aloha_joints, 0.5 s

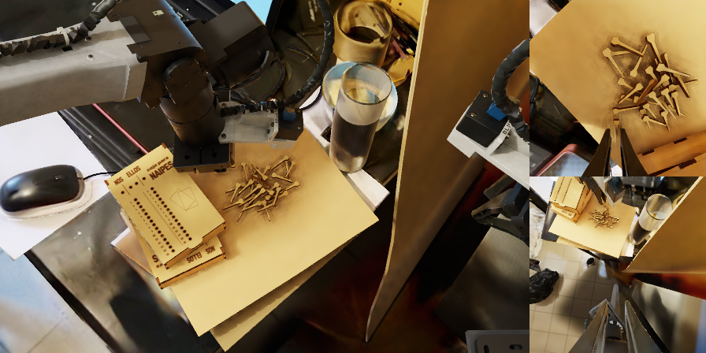R joints 46 46 61 -76 -4 -8, 114 -264 220, 29 40 -87, 82 -58 0, 24. L joints -57 127 107 -62 5 32, 243 5 62, 0 -16 -99, -100 -2 0, 13. Camera -106 -52 748, 43 0 -90, 0 -100 0
[-0.989, 2.223, 1.870, -1.078, 0.089, 0.560, 0.14, 0.798, 0.801, 1.064, -1.318, -0.075, -0.133, 0.25]

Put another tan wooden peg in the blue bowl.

[-0.991, 2.220, 1.870, -1.078, 0.090, 0.557, 0.00, 0.798, 0.801, 1.064, -1.318, -0.075, -0.133, 0.25]
